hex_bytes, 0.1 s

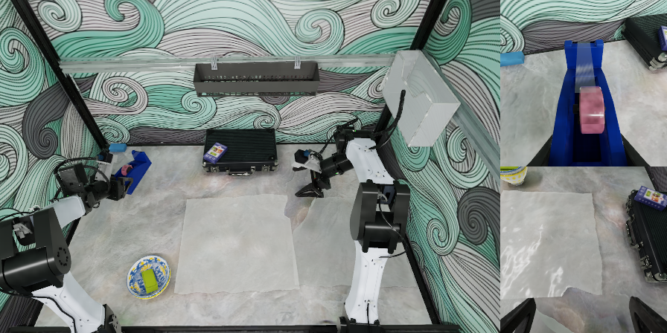R 140 722 550, -77 64 4, 1 -6 100, 92. L -442 767 595, 25 54 80, 96 -4 -28, 52. Camera 896, -1 76 65, 100 1 0

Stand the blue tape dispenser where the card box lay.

80080080080080080000477D7FA83C8167F47F0DF1
